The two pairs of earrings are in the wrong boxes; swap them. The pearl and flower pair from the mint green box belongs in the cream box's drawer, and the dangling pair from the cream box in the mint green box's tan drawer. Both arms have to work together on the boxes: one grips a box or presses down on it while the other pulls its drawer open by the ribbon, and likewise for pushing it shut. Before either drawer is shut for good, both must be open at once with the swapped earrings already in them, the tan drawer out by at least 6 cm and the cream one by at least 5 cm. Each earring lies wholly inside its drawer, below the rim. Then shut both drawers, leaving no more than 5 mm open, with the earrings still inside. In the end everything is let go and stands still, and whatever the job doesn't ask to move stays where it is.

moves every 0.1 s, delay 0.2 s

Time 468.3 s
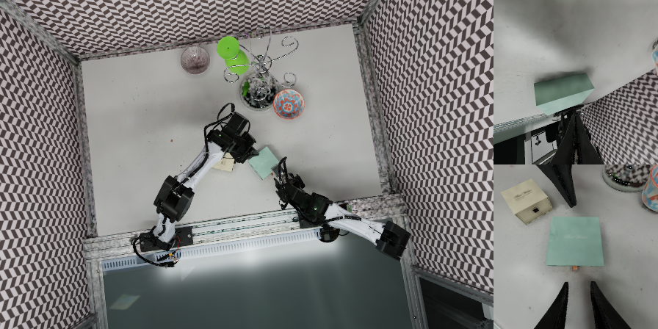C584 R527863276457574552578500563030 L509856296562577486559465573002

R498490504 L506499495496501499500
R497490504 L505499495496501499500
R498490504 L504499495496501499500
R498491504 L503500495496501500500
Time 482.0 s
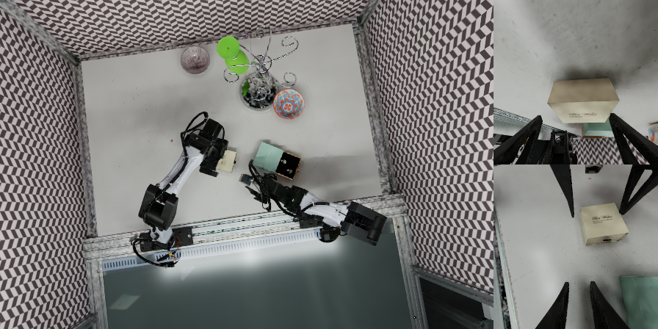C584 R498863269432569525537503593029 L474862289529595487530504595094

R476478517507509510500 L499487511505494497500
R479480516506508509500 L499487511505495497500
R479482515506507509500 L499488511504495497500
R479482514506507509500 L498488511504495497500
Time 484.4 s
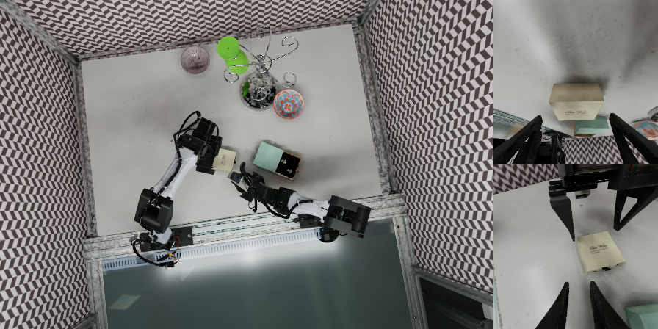C584 R486858274428558537546500589029 L470859292530595494521500598094

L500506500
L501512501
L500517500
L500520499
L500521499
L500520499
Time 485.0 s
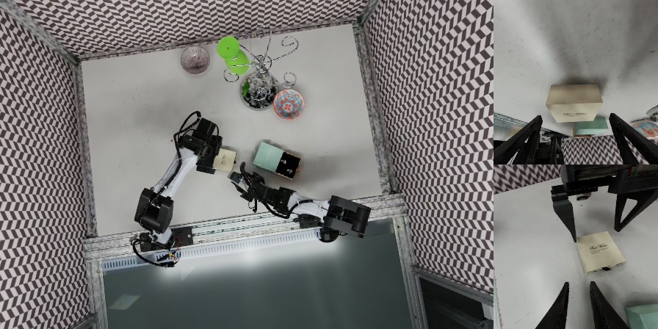C584 R486858274428558537546500589029 L471860293531595495521498598094

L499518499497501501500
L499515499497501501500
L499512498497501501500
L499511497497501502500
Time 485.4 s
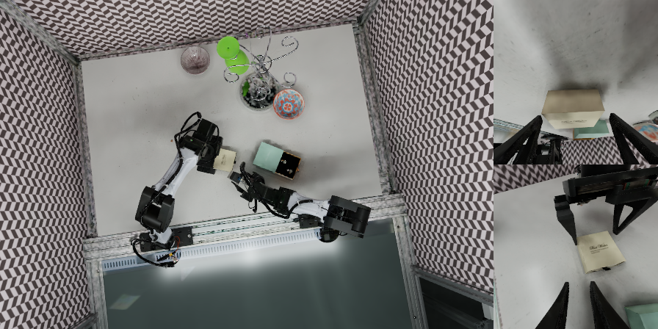C584 R487858274428559537546500589029 L471863293531595496521497598094

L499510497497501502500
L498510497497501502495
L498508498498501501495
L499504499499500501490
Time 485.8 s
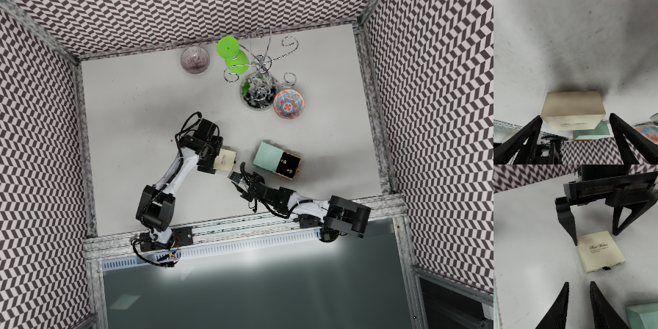C584 R487859273428559537546500589029 L471864293531595495521499598093

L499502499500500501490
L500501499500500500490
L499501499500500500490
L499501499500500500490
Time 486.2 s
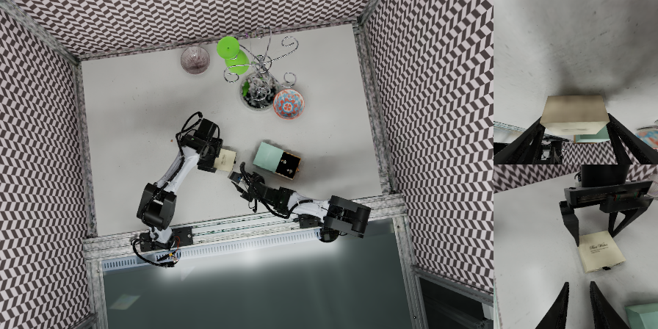C584 R487859273428559537546500589029 L471865293530595493522500598080

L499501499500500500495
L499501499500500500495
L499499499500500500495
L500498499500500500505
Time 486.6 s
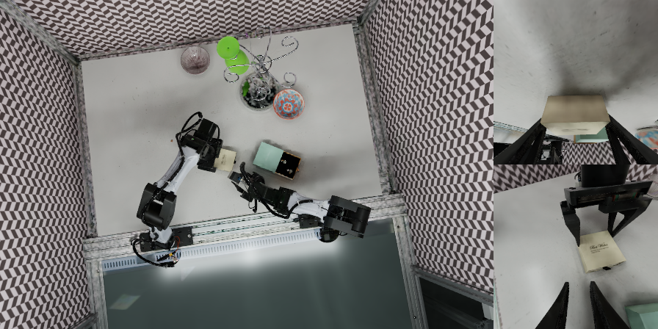C584 R487859273428559537546500589029 L471865293530595493522500598078

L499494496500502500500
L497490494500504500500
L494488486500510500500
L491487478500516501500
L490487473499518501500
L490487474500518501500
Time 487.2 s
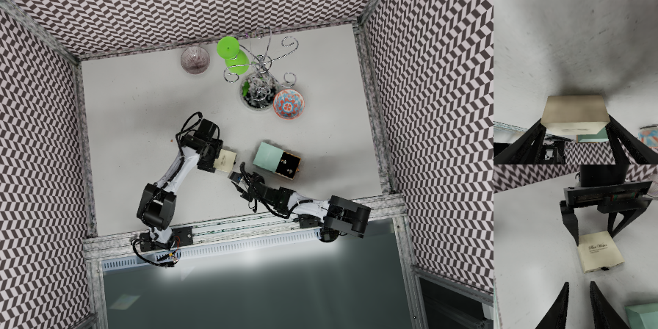C584 R487859273428559537546500589029 L470865292530595492527500596078

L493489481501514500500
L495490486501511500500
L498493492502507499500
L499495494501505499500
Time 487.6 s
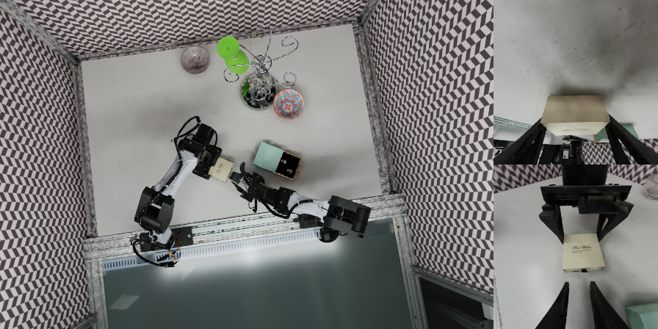C584 R487859273428559537546500589029 L468865285528595486541502591078

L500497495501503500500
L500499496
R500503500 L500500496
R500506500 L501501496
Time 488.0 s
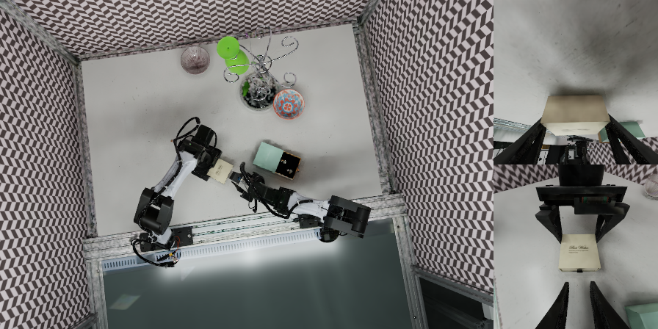C584 R487859273428559537546500589029 L467865284527595486545500589078

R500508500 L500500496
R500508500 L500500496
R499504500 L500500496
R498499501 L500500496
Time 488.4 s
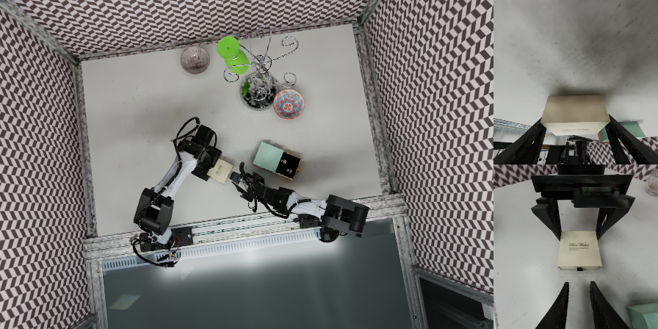C584 R487861273429560537546500589029 L467865284528595486545500589078

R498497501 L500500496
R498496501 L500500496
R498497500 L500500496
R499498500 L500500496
